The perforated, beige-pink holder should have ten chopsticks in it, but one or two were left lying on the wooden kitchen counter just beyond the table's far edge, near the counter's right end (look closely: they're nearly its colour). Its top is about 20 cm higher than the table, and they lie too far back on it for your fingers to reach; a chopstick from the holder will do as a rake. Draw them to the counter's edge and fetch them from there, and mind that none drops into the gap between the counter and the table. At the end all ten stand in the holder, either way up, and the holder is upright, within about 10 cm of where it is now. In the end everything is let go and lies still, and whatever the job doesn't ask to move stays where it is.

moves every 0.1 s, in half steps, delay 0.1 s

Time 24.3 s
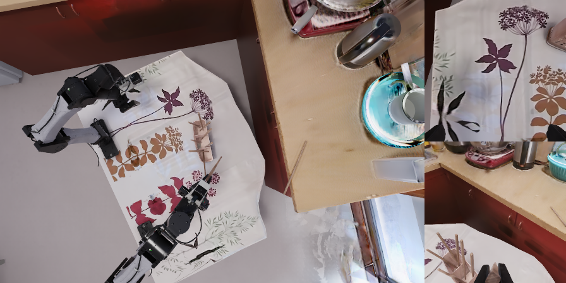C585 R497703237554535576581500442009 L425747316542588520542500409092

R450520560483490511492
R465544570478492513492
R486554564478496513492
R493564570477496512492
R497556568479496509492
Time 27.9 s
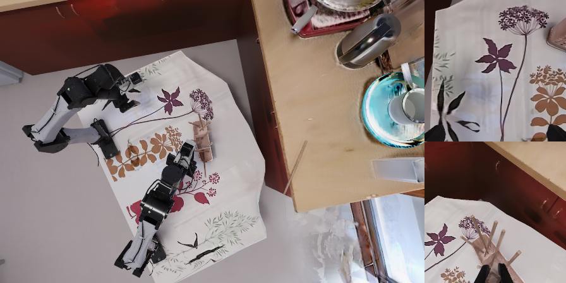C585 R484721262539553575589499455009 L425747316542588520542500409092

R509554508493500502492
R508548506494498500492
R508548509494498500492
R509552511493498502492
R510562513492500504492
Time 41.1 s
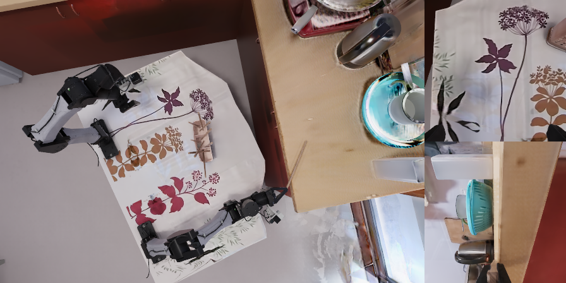C585 R579769218594503534497600500006 L425747316542588520542500409092

R493380499496498499495
R484350494494498495495
R463342485485492490495
R462362483488492487495
R451374480480488483495
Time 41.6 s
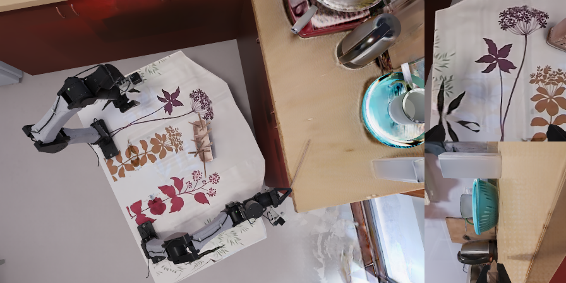C585 R580757219593505535496600497006 L425747316542588520542500409092

R441396477470482483495
R428408476460478479495
R413410476454474477495
R408408482451472474495
R403412491451470474495
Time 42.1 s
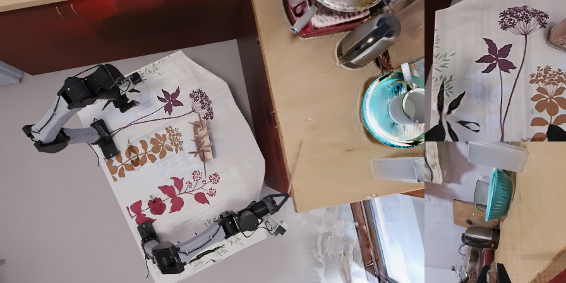C585 R571741215590502545508598480006 L425747316542588520542500409092

R400418497451470474495
R397426502450470476495
R395432503447470476495
R390438506447472476495
R387440510448472477495
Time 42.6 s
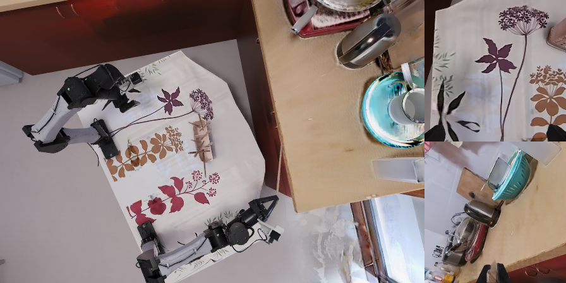C585 R557726215581503559528586458006 L425747316542588520542500409092

R385440515451472477495
R388440518453472478495
R401442521461476481495
R398438521466476479495
R392438519464476477495
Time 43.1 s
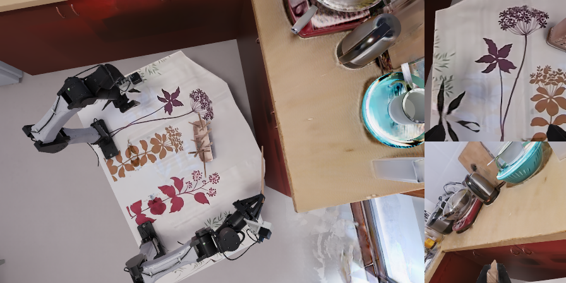C585 R544719218573512568543569442006 L425747316542588520542500409092

R401440516470478480495
R394436518468478479495
R389436516467478477495
R393444515470480480495
R390446512468480479495
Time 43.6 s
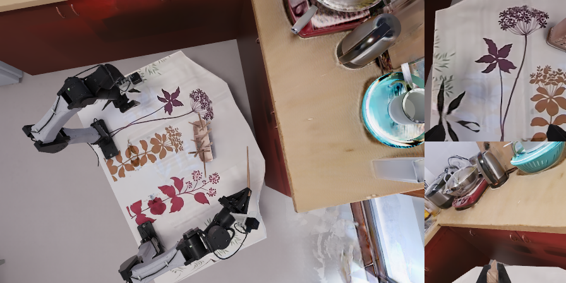C585 R530712225564519574557553437006 L425747316542588520542500409092

R390450509467482480495
R397454507467484480495
R394456505468486479495
R395464503467488480495
R398470500467488480495
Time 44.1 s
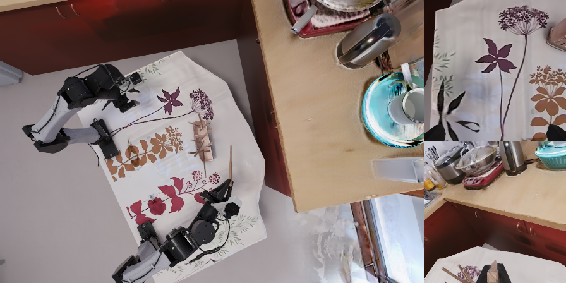C585 R514705233555526579571535439006 L425747316542588520542500409092

R398468500467488480495
R402476498467490480495
R407484502466490482495
R414504511462490486495
R424520519458490488495
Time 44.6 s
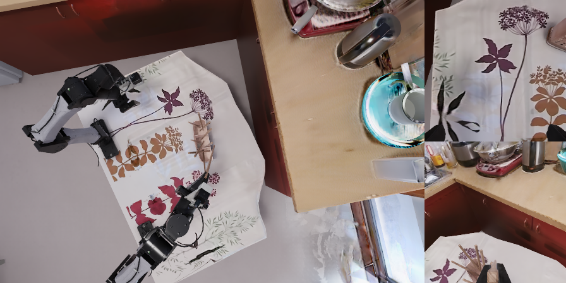C585 R495697239549531581581516444006 L425747316542588520542500409092

R447534513462494492495
R472556518466492500495
R492568525468492507495
R503568537474490512495
R506566536478488513495
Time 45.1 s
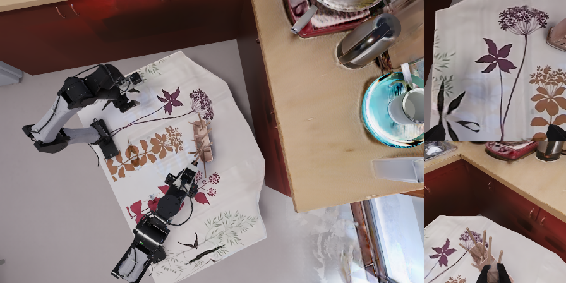C585 R488702249543544579586506449006 L425747316542588520542500409092

R498558527483488511495
R490542515489488509495
R486526507495488506495
R486520504496490505495
R486518504496492505495
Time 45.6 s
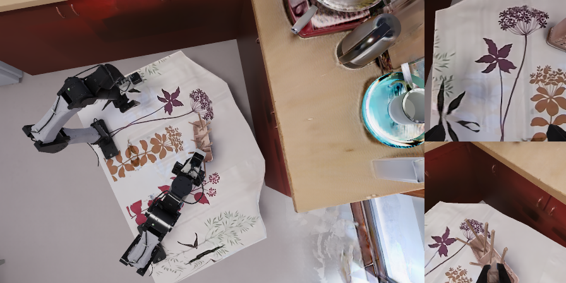C585 R490713256537554576588507453006 L425747316542588520542500409092

R489514501499494502495
R490516502
R490520502
R488502495504496498495
R486486491510496495495
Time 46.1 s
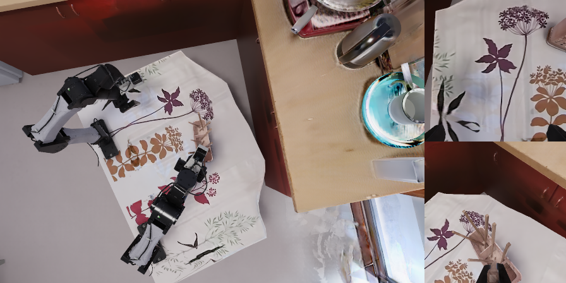C585 R491721258534559574588508453006 L425747316542588520542500409092

R482474487511496493495
R480460483512496492495
R479450482512496492495
R480454480511496493495
R480458480510496495495
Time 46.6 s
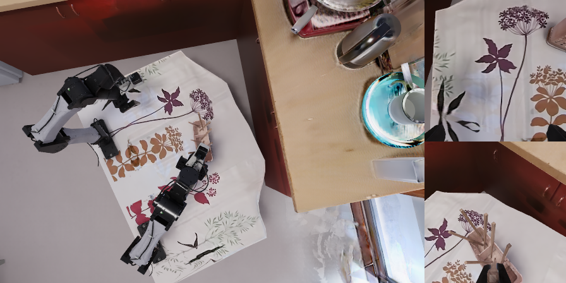C585 R492724259534559574588508453006 L425747316542588520542500409092

R481460479510496495495
R480460480510496495495
R481464482508496494495
R488474487505498497495
R495492496
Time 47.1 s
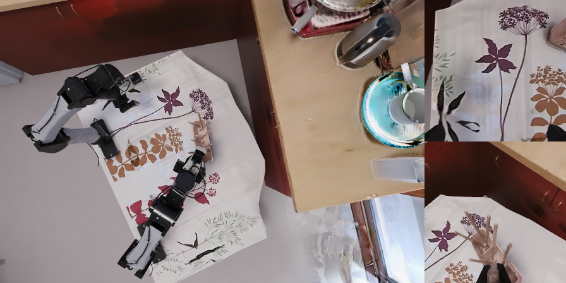C585 R490719257534555576589508455006 L425747316542588520542500409092

R500508503
R503514505
R505514504
R505514504
R503512505
R502512504
R503512505
R503512503
R503510503
R502506501
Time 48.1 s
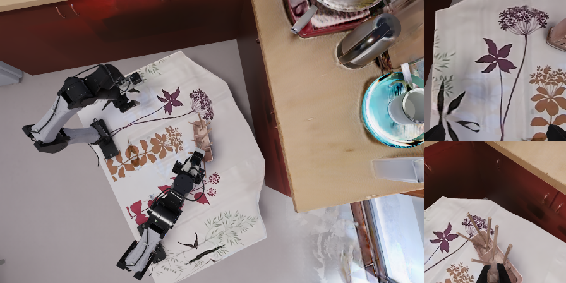C585 R489718256534554577589508455006 L425747316542588520542500409092

hold
hold
hold
hold
hold
hold
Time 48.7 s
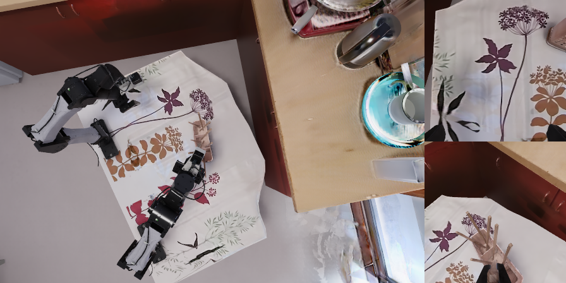C585 R489719257534555576589508455006 L425747316542588520542500409092

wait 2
R498496499
R497498500
R497498500503500497495
R499506504
R499514507504500498495
R499518510
R498512512507500495495
R498502512508500494495
R495494512511500493495
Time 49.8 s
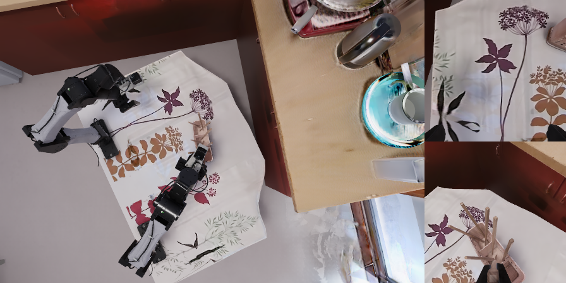C585 R491729259532560574589509455006 L425747316542588520542500409092

R497496513508500494495
R497504513507500495495
R500510516505500497495
R502526520503500497495
R502542525498500499495
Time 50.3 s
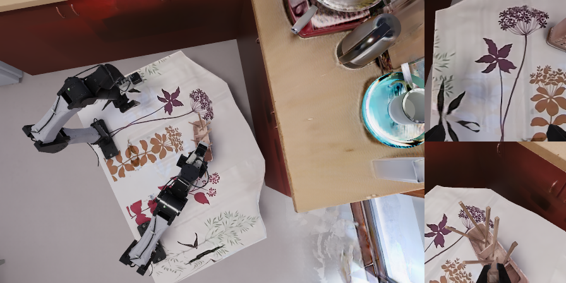C585 R491733261531560574589509455006 L425747316542588520542500409092

R504556532494500500495
R507568538490500502495
R510580537489502504495
R510564529490502502495
R507554519494502500495
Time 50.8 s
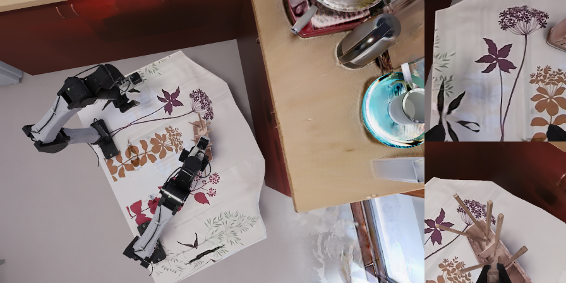C585 R491743266528565571590509456006 L425747316542588520542500409092

R506546515
R505546512
R504542511
R502530510
R502520510504504495495
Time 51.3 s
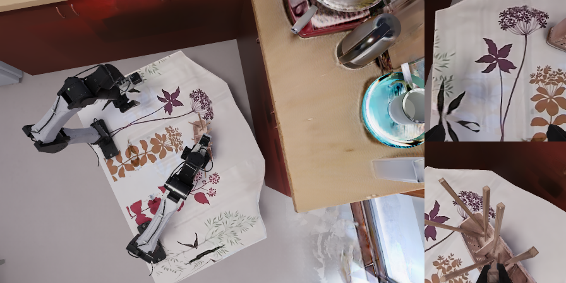C585 R492752268526568569589509456006 L425747316542588520542500409092

R501516508502504494495
R500510506504504495495
R500514506504504495495
R500516503501504496495
R502510501502504494495
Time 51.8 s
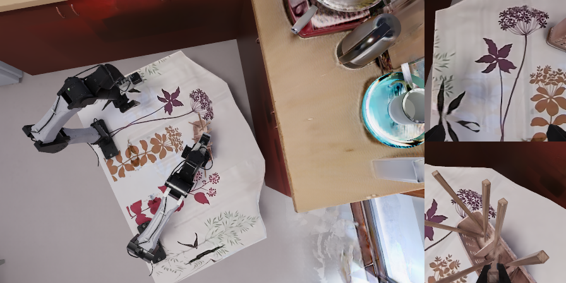C585 R491757269526568569590509457006 L425747316542588520542500409092

R502502501504504495521
R502500501504504495521
R500496500504504495516
R500496500504504495500
hold
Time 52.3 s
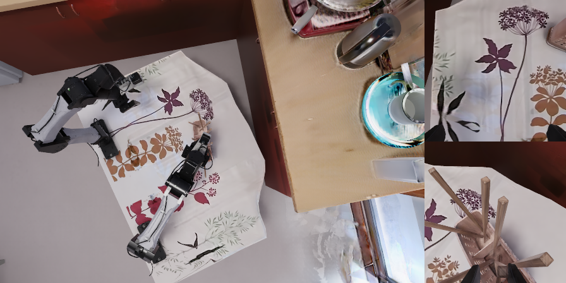C585 R492758269527567569590509457026 L425747316542588520542500409092

R500494497
R500484497
R501482496
R501482496
R498486496
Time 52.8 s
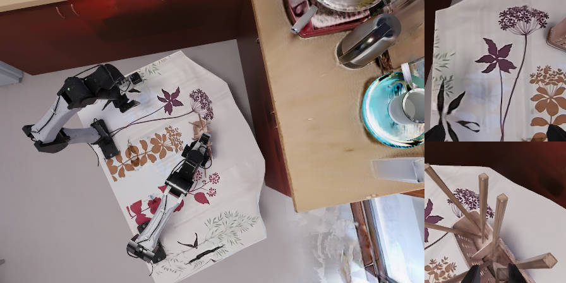C585 R492759269529567569589508456026 L425747316542588520542500409092

R498492499
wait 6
R498496496
R495490490
R490468478
R486446467
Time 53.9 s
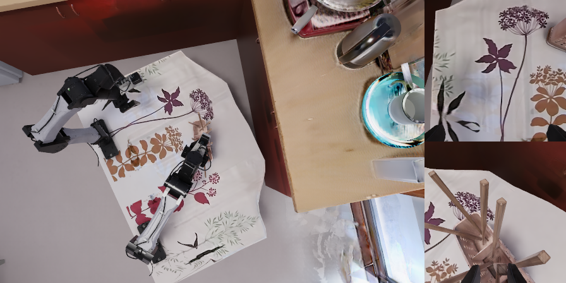C585 R492757269529566570589508455026 L425747316542588520542500409092

R480424449
R478404437
R478414421500500500516
R477432413497498500516
R482460416495498503508
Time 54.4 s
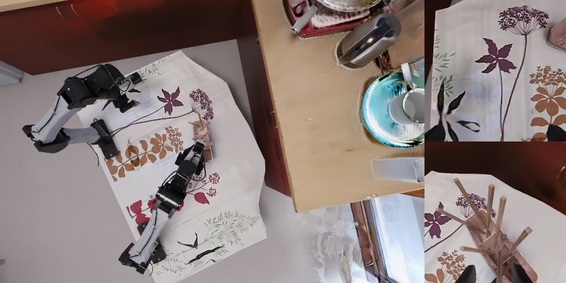C585 R487743260530564571589508455037 L425747316542588520542500409092

R488490422492498504514
R487514432490496505514
R485526443489494507507
R486520454490492505500
R488512464492492504500
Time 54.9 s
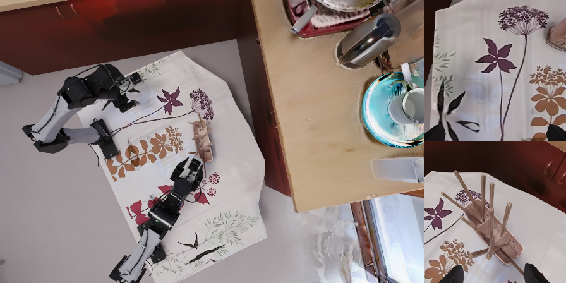C585 R485737247532564570588508453055 L425747316542588520542500409092

R489512470493492502500
R489512473495492503506
R492514472493492505506
R494512474495494503500
R492512475495494503500
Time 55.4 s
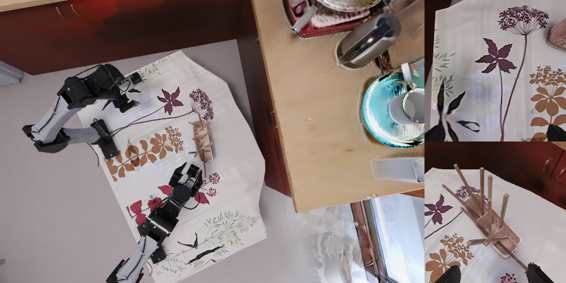C585 R484736243532564570588508453060 L425747316542588520542500409092

R491514477495492503500
R493512484495492503500
R495514488495494503500
R495516490493494502500
R495516490493494502500
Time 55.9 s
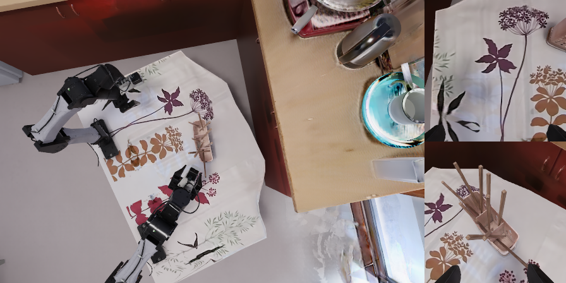C585 R483736240532564570588508453060 L425747316542588520542500409092

R495514490495494503500
R495514490495494503500
R495512493495494503500
R497508495496496502500
R497504497
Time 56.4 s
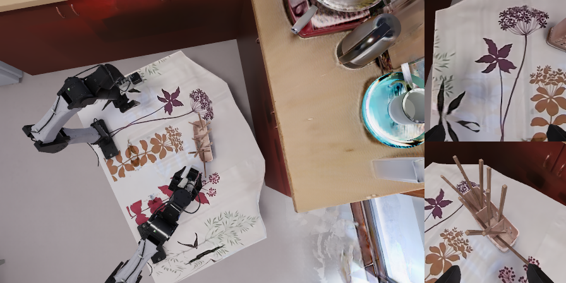C585 R483738239530565569589508455060 L425747316542588520542500409092

hold
hold
hold
hold
hold
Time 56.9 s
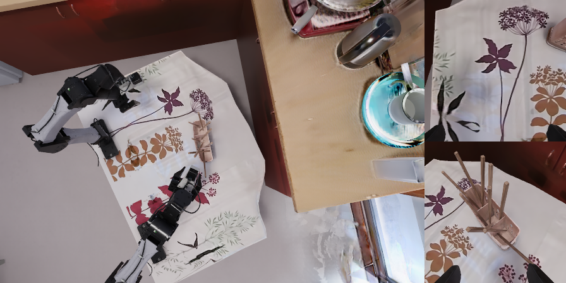C585 R483738239529566569589508456060 L425747316542588520542500409092

hold
hold
hold
hold
hold
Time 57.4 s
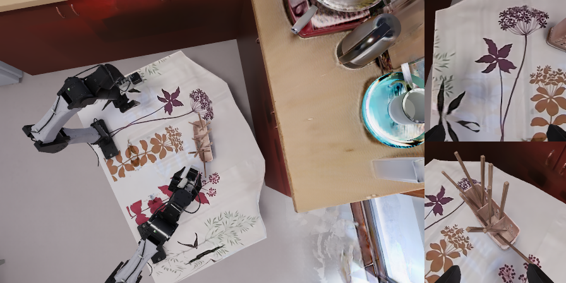C585 R483738239529566569589508456060 L425747316542588520542500409092

hold
hold
hold
hold
hold
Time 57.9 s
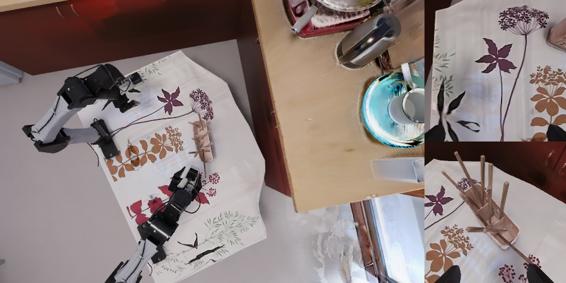C585 R483738239529566569589508456060 L425747316542588520542500409092

done
